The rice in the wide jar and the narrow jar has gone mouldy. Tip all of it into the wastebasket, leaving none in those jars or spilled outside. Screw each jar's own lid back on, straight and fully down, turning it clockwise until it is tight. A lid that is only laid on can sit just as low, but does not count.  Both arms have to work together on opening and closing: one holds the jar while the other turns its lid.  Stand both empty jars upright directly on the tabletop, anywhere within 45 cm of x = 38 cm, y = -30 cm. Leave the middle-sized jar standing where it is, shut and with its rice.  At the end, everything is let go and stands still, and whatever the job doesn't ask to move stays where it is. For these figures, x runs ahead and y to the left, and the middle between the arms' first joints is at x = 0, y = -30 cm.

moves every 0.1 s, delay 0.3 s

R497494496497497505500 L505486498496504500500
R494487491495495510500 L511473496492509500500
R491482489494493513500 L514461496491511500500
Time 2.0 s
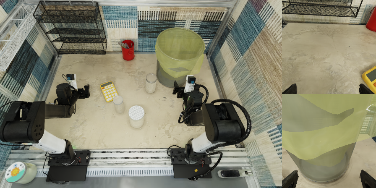C558 R569680381498518598600501502094 L411689381502545589600493502094

R490481489492493515500 L522459492490514501500
R488489489488492516500 L528474482484515501500
R487492489486492517500 L531487474480515501500
R487492488486492518500 L536490471480516502500
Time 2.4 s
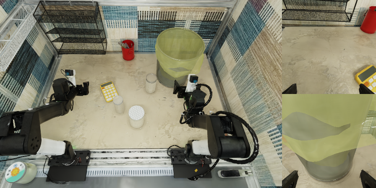C558 R567674378492520598599510507094 L413676382508547588600493495094

R486492488485492518500 L538489469482515503500
R486490488485493518500 L538489469483515503500
R485488488486493517500 L538489468484514503500
R484486488486493517500 L536489469485514504500
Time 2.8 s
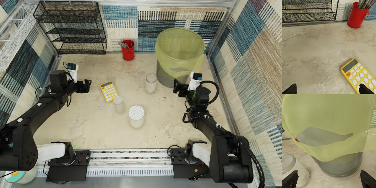C558 R564670375481527594596526512094 L423670377518561577598493482094

R485486487486494517500 L535489469486513505500
R485485487486494517500 L534490470487512506500
R484483487486495517500 L533490470487512507500
R484483488486495517500 L531492471488511507500
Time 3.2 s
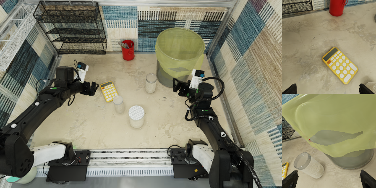C558 R560666372471534589590542513094 L437667370528572564594492467094

R484482488486495517500 L531496472487511508500
R483481488486495517500 L531499471487510508500
R482480488487495516500 L530499473487510509500
R482480488486496516500 L529498473488509509500
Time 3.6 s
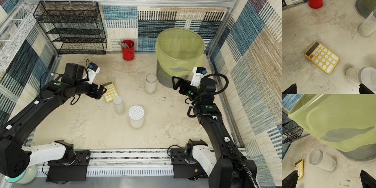C558 R555662369462540583582557510094 L450663362533579552588494453094

R481480488486496516500 L529498473489509509500
R480482489486496516500 L529499473489509509500
R480483489485496515500 L529500473489509510500
R480483490484496515500 L529500474490509511500
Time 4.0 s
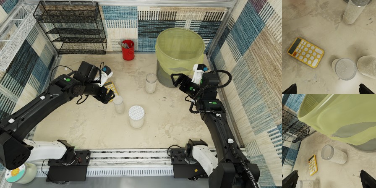C558 R552658367455543578574568505094 L461662356533586539582495443094

R481482490484496515500 L528500475490509511500
R481482490484496515500 L527501474491509512500
R480482489484496515500 L527501474491509512500
R480483489484496514500 L526502474492509512500
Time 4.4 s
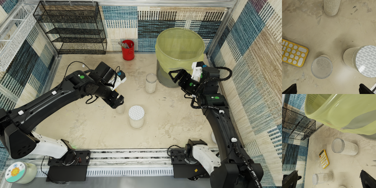C558 R546653364447546571563577497094 L475662348530592527573496432094

R480481488484497514500 L526503474492510513500
R481481489484497514500 L525504474493510513500
R482482489485498513500 L523505475493509513500
R486487491488498510500 L512504481495506511500
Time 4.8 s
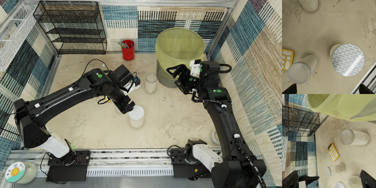C558 R540648362438549561552584485094 L489662340523596515563497422094

R485486490487498511500 L500502489496502508500
R485483490486498511500 L492501495498499506500
R484481490486497512500 L492499497499499504500
R487484491489498509500 L494499499499499503500
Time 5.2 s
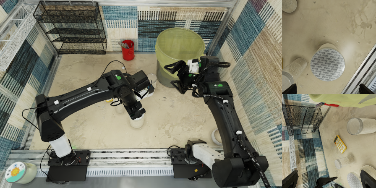C558 R536644360433549555544587475094 L498664334517598509555498416094

R489488491490498508500 L495499500499498503500
R489489491490498507500 L495499499499499503500
R490487492491498507500 L497499499
R490486492492498507500 L497501500
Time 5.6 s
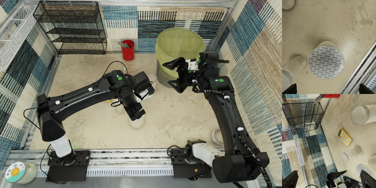C558 R532640358428549549535587464094 L497664333515599507554498416094

R490487492493498506500 L498502500
R490488492492498506500
R491489493494498505500
R494491495496498504500
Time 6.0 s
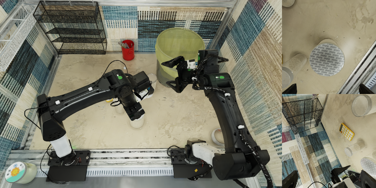C558 R530638357426549545531585458094 L496664333513599507555499416094

R495493495498498503500
R496493496499498502500
R496493497
R496492497
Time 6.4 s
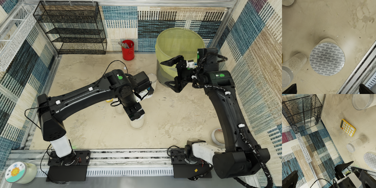C558 R529637356424549542529584454094 L496664333512599507555499416094

R497494498
R498496498
hold
hold
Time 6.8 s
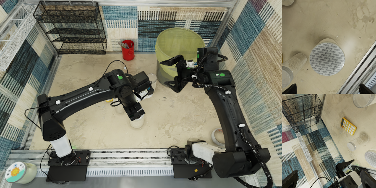C558 R528636355423549541528584453094 L496664333512599507555499416094

hold
hold
hold
L504513503
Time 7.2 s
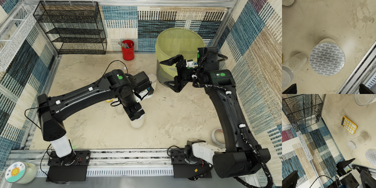C558 R528635355422548540528584453094 L496664333512599507555499416094

L506523505
L507530506
L506524506
L506518506
L505515506
L503516504
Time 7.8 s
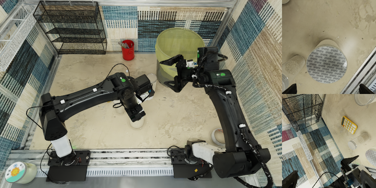C558 R528635355422548540528584453094 L497671334511599506555499416094

L502515504
L501513504
L501512504
L500512503
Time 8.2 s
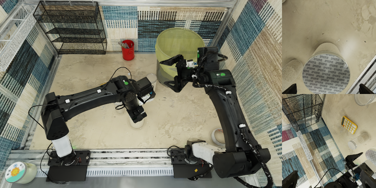C558 R528635355422548540528584453094 L499675335512599507555499416094

L500512503
L500512503
L499509503
L498506502
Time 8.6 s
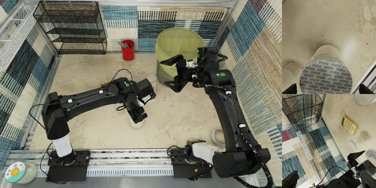C558 R528635355422548540528584453094 L500678335513599507555499416094

L498504501
L497504501
L497503501
L497504501
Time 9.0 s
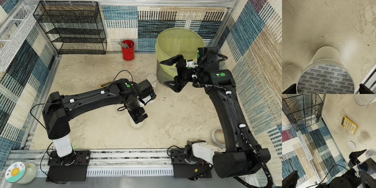C558 R528635355422548540528584453094 L500679336513599507555499417094

L497503501
L498502500
hold
hold
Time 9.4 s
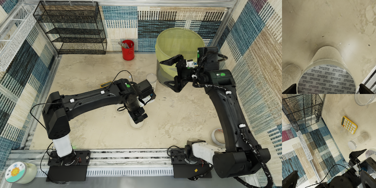C558 R528635355422548540528584453094 L500680336512599507555499417094

hold
hold
L500499500500500500460
L500499500500500500460
L500499500500500500460
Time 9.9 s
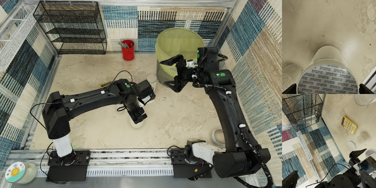C558 R528635355422548540528584453094 L499680336512599507555499417094

L500499500500500500460
L500499500500500500460
L500487500501500498490
L499475501503500497490
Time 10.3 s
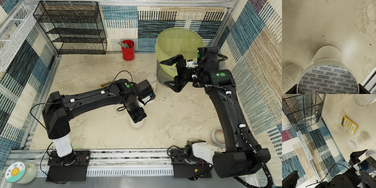C558 R528635355422548540528584453094 L499680336512599507555499417085

L496460501506501494490
L496446503511502489490
L497448504511502488490
L495444506514502486490
L492447506516502485490
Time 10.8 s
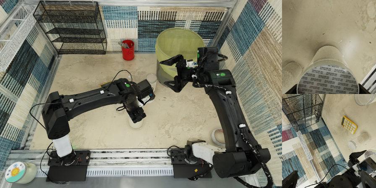C558 R528635355422548540528584453094 L498677335513599508554500416085

L492456506514501487490
R490502497495499503500 L489454507516501486490
R481504493489498506500 L489451510518501485490
R480504493488498506500 L491458510517501487490
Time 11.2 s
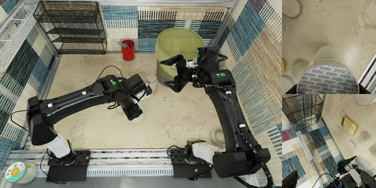C558 R528635355422548540528584453094 L495663335524595518552503415085

R479504493486498507500 L488454511519501485490
R477503492485498507500 L487452512520501484490
R479501493487498507500 L489457512518501486490
R477500492486498507500 L487452513520500485490
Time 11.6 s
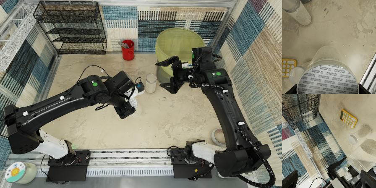C558 R522637352419549533526580446094 L489653335534590529552508415085

R476500491484498507500 L486450513522500484490
R478499492486498507500 L487457512520500486490
R479500492486499506500 L487455512520500486490
R482500493487499506500 L489456513520500486490
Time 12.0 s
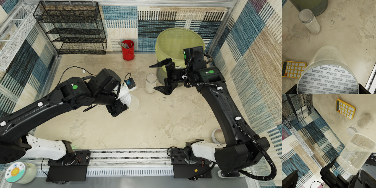C558 R514638349416549524524573436094 L482644336542582540552514416085

R482500492487498505500 L490459512519500487490
R484499494488499505500 L491461510518500487490
R490498496492499504500 L498465509515500488490
R490498495493499503500 L503471508511500490490
